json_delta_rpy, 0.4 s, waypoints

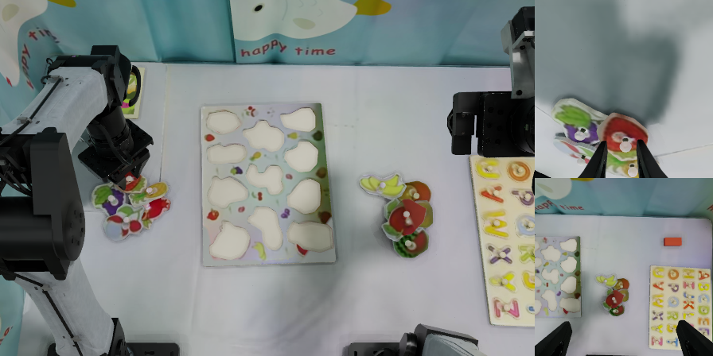R 275 -271 309, 47 2 -88, 2 -100 -1, 95. L 304 232 24, -24 0 -97, 73 -66 -18, 29. Camera 9 -1 868, 33 0 -94, 0 -100 0

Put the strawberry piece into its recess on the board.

{"left": {"position": {"x": 3.2, "y": -0.8, "z": -0.9}, "rotation": {"roll": -1.1, "pitch": -0.8, "yaw": -0.2}}}
